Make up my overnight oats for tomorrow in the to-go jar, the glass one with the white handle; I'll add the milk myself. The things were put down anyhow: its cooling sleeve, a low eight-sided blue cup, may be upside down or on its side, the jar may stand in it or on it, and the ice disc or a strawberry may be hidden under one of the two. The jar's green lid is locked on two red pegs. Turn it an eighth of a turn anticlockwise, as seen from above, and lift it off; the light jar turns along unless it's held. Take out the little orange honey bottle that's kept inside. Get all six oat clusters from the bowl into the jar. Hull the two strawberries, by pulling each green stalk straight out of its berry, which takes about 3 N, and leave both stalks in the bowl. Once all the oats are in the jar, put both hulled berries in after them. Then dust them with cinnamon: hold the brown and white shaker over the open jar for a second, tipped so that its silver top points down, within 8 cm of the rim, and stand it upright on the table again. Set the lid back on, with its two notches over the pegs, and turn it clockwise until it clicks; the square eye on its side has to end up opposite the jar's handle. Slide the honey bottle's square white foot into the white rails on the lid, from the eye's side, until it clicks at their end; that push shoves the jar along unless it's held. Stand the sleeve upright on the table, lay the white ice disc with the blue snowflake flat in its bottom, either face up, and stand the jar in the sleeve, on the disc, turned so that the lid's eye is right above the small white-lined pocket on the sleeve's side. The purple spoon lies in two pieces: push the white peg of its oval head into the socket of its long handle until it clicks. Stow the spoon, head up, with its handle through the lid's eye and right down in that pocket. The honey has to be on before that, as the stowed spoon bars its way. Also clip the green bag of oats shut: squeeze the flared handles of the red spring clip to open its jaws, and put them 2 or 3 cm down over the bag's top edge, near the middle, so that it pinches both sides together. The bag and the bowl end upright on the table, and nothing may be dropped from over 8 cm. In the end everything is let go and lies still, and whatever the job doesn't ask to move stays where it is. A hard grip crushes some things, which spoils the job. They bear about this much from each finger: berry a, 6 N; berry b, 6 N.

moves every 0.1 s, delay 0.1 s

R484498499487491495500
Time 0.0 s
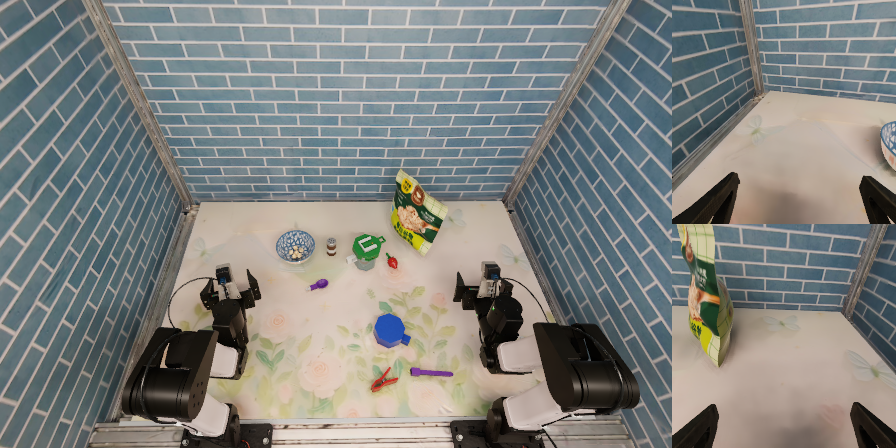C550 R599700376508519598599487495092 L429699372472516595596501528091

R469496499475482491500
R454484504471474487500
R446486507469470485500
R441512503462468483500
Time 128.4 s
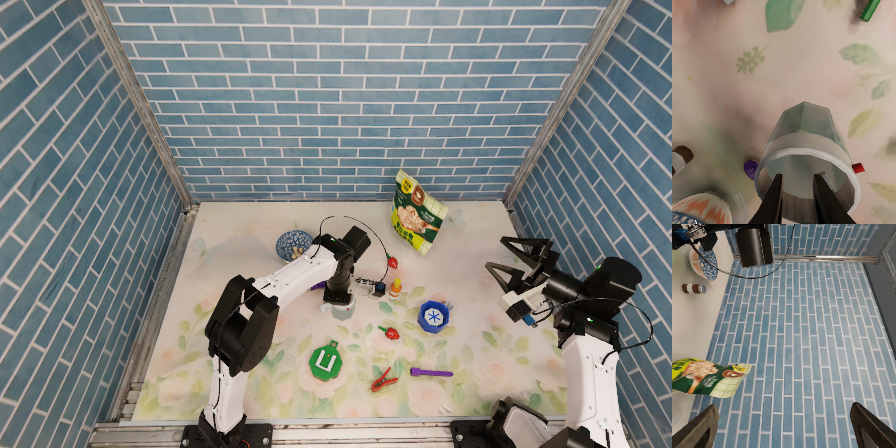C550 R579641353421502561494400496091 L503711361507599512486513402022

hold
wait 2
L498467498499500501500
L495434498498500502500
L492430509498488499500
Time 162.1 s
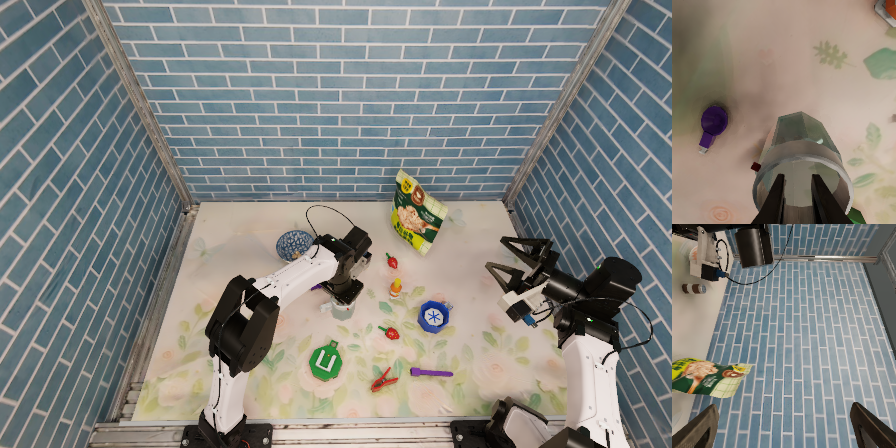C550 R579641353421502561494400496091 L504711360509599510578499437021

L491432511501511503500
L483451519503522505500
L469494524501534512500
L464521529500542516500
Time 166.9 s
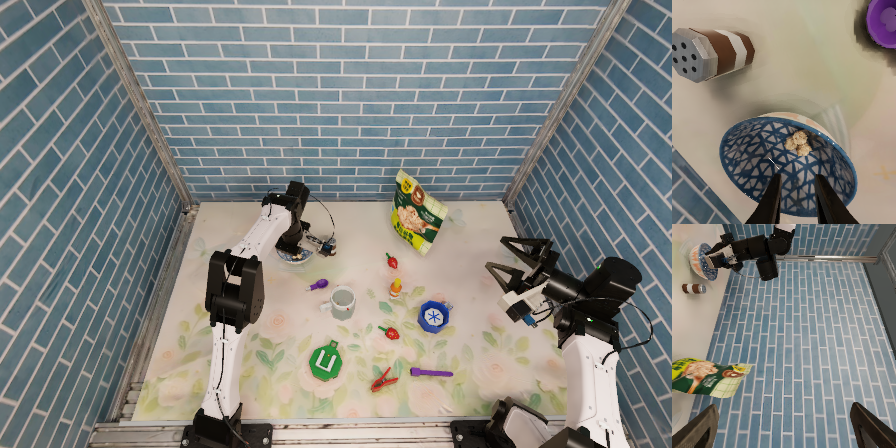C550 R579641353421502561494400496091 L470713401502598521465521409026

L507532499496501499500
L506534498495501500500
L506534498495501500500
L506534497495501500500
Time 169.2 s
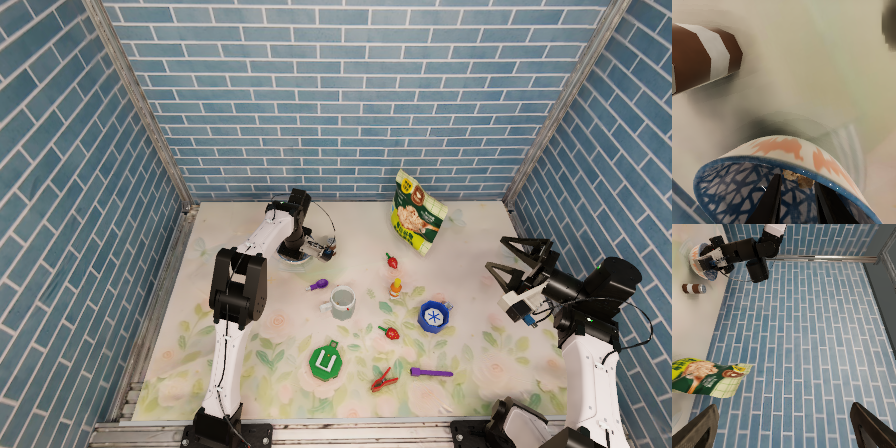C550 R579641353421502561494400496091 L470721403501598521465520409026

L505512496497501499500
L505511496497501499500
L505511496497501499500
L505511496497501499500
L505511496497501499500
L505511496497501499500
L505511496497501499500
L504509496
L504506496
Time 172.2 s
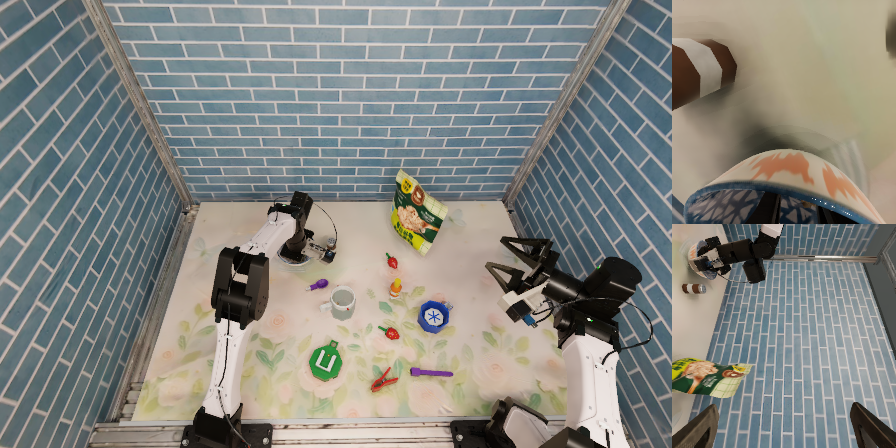C550 R579641353421502561494400496091 L472724403503598520464519409026

L499500500500500501495
L499499501500500501495
L499499502501500500495
L499499502501500500495
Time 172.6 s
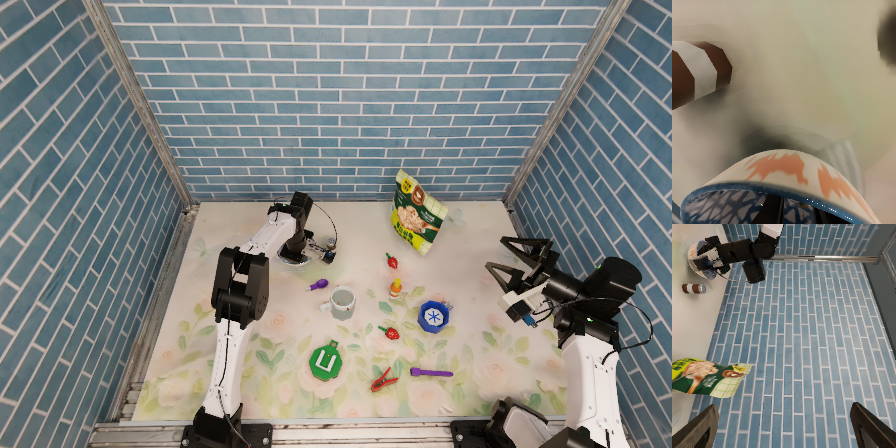C550 R579641353421502561494400496091 L472724402503598518464518408020

L499499502501500500495
L499499502501500500495
L499499503501500500495
L499498504502500500495
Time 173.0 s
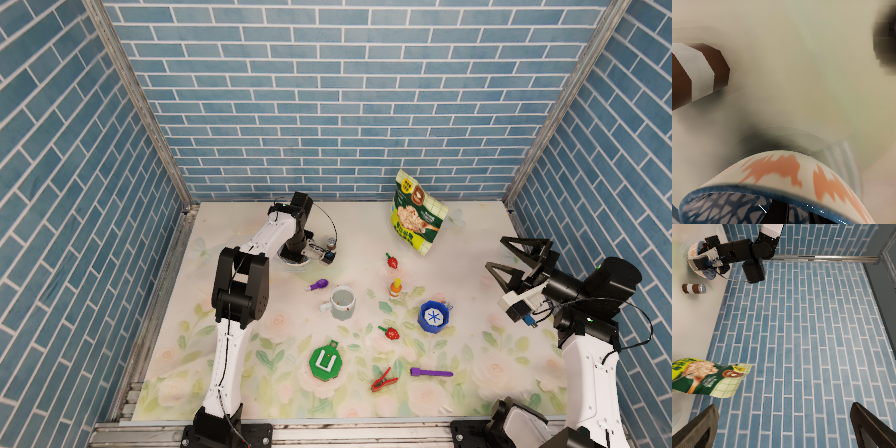C550 R579641353421502561494400496091 L472724402503598517464517408013

L499498504502500500495
L499498504502500500495
L499498504502500500495
L499498504502500501508
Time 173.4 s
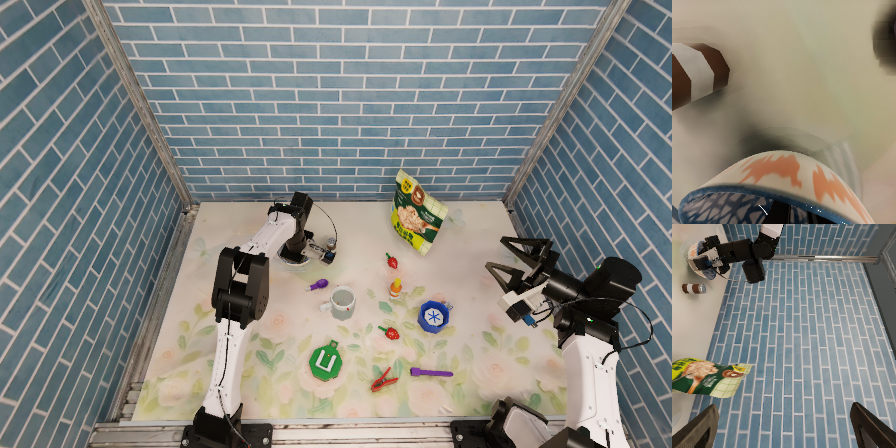C550 R579641353421502561494400496091 L472724402503598517464517408012

L500498504
L500498504
L499498504
L499498504
L499498504
L499498504
L499498504
L499498504
L499498504
L499498504
L499498503
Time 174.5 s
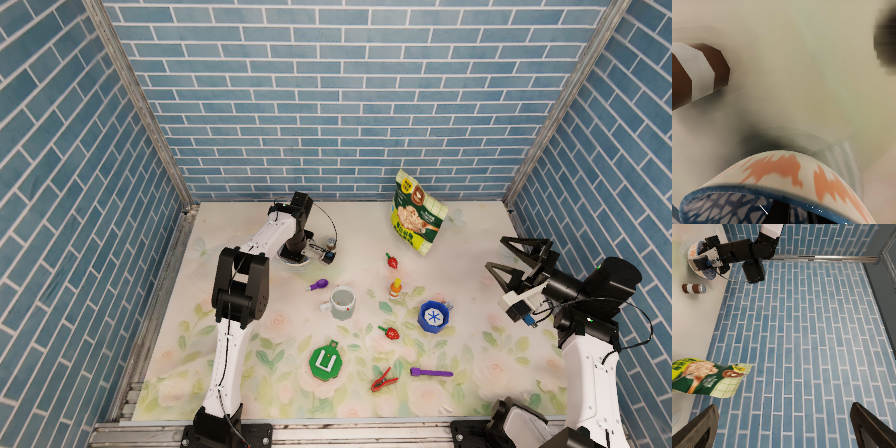C550 R579641353421502561494400496091 L472724402503598518464517408012

L499499502
hold
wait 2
L499468496498500500500
L498436492497500501500
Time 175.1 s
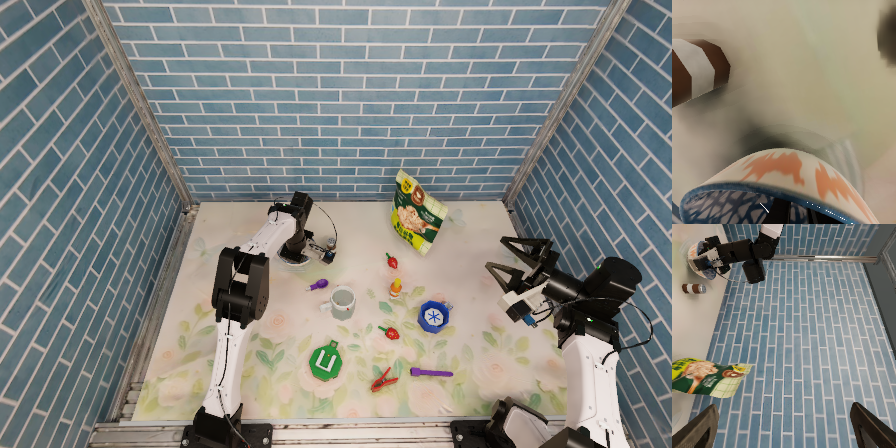C550 R579641353421502561494400496091 L472724402502598518464518408012

L503421489498500500500
L507425479497501500500
L520453457492501500500
L535469443490501500500
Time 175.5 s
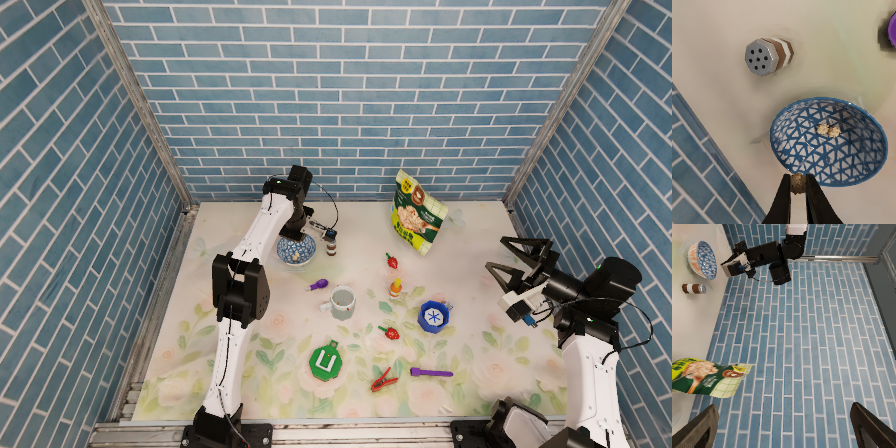C550 R579641353421502561494400496091 L474700406504597525464525410012

L545481432490501499500
L547476430494500498500
L544475431498499496500
L542477437500497495500
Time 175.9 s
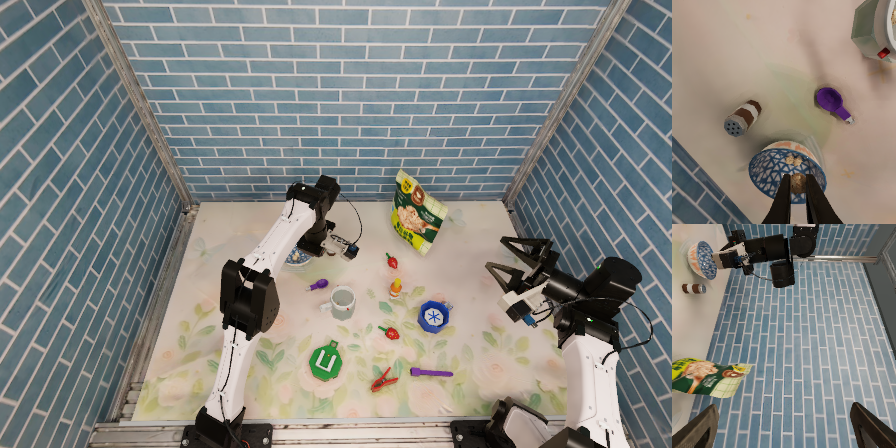C550 R579641353421502561494400496091 L489697386504599514458515410012

L539495438500497495500
L540510439499497495500
L525511459499496496500
L513501481501495496500
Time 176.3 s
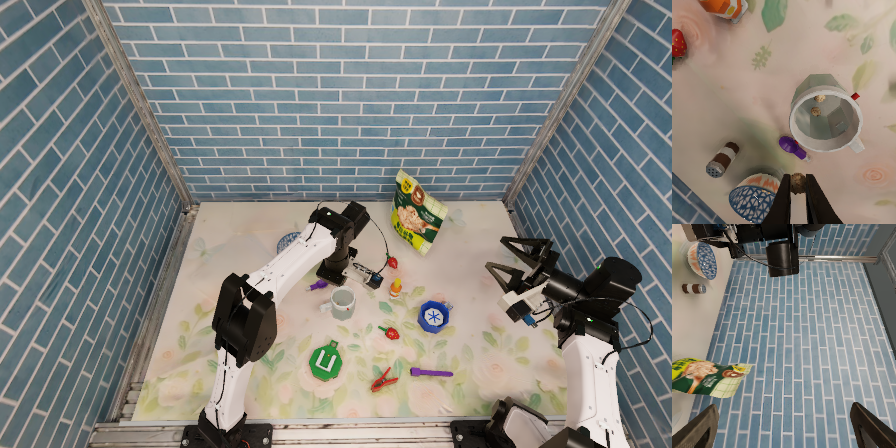C550 R579641353421502561494400496091 L502699365504599510455511411012

L505491500503494494500
L499489503503494495500
L498505501502496496500
L498521498502497496500
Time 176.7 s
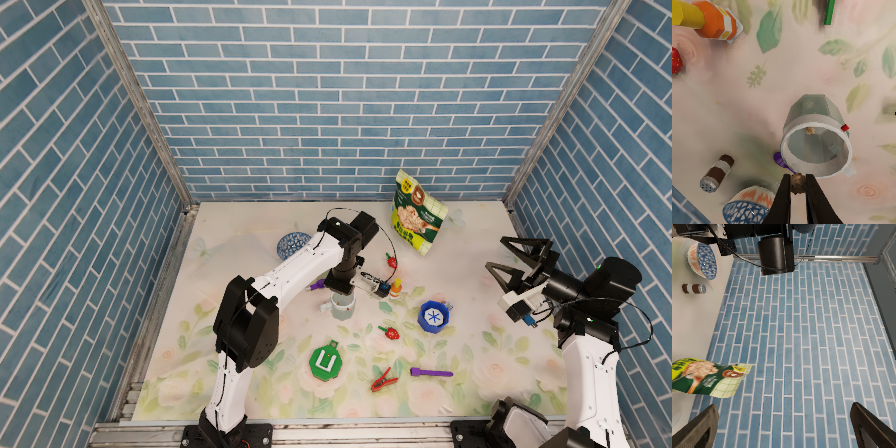C550 R579641353421502561494400496091 L505701363506599511458513410012

L497530497501498497500
L499528500502498497500
L503511504504498495500
L504500505504498495500
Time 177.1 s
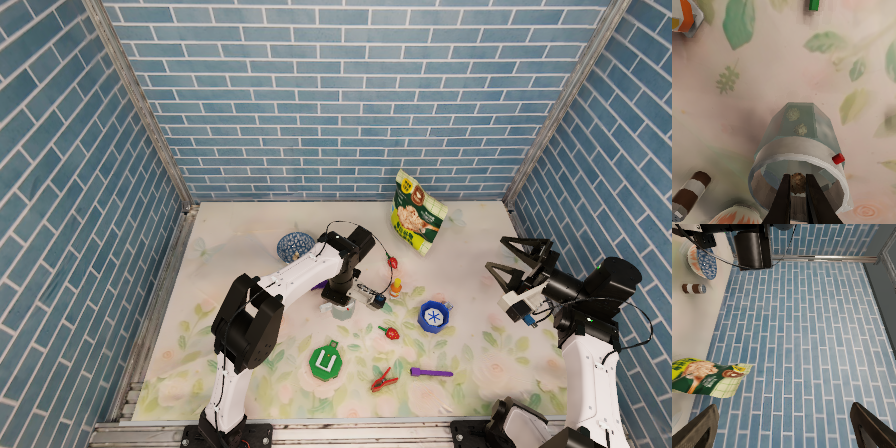C550 R579641353421502561494400496091 L503712361504600509458510410012

L502494504503498496500
L500493501502498497500
L499493500501498497500
L499493499501498497500
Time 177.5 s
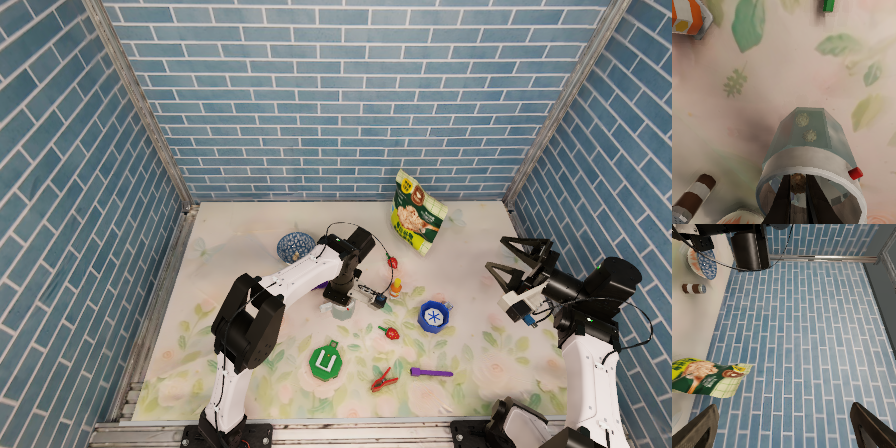C550 R579641353421502561494400496091 L505713362506599511458513410012

L498494498500498498500
L498494498500498498500
L497494497
L498494498
L498494498
L497494498
L498494498
L498494498
L498494497
L498494498500498498500
L498494498
L497494498
L497494497
L497494497
L498494498
L498494498
L498494498
L497494497
L497494497
L498494497500498498514
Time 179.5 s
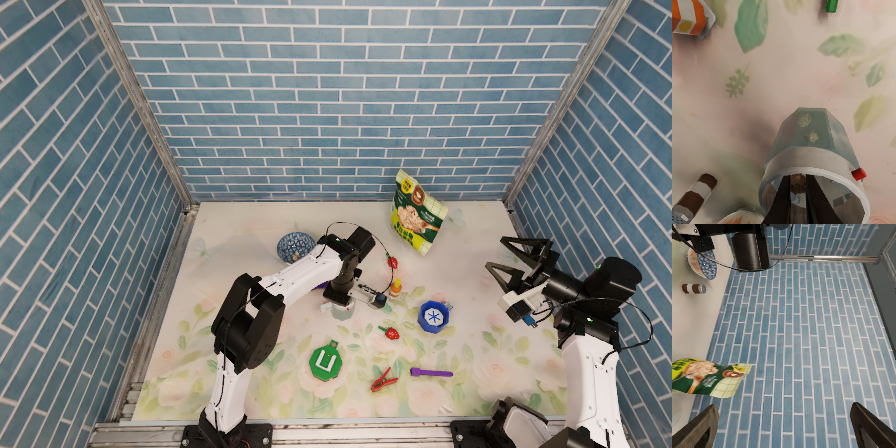C550 R579641353421502561494400496091 L505713362506599512458513410012

L498494498500498498508
L498493498
L498493498
L498493498
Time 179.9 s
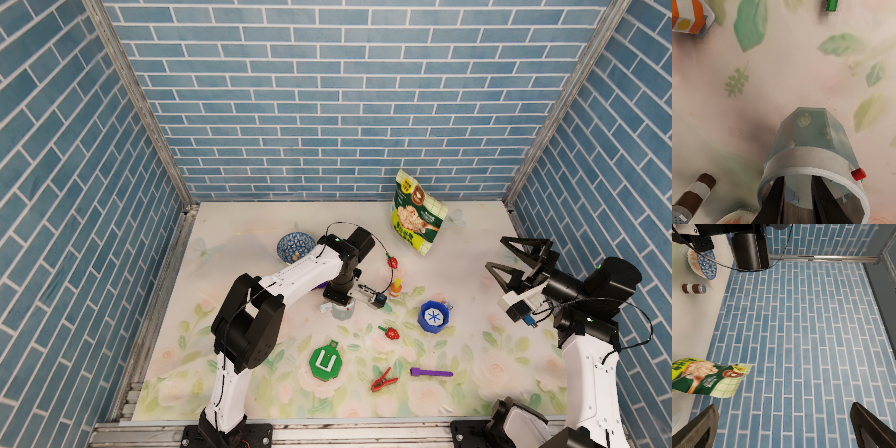C550 R579641353421502561494400496091 L505713362506599512459513410021

L498493498
L499493498
L496462494499499499500
L494432492497499501500
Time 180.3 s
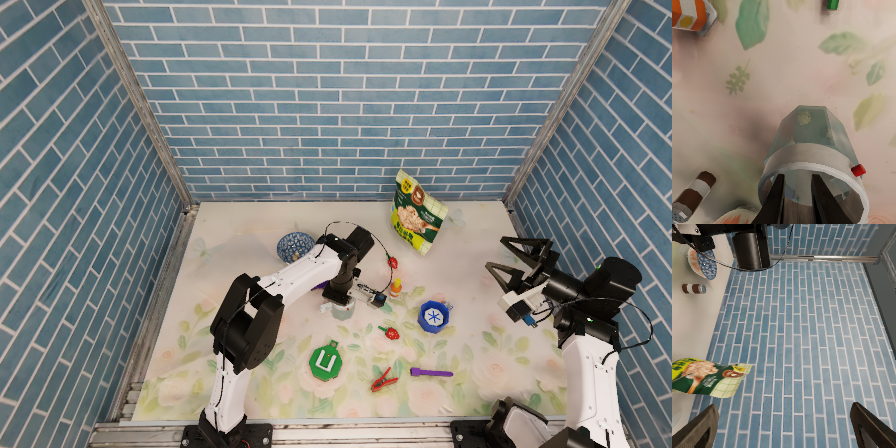C550 R579641353421502561494400496091 L504712362506599512459513410021

L493416501498494499500
L490417507499488498500
L475456515495475499500
L467491523490465500500
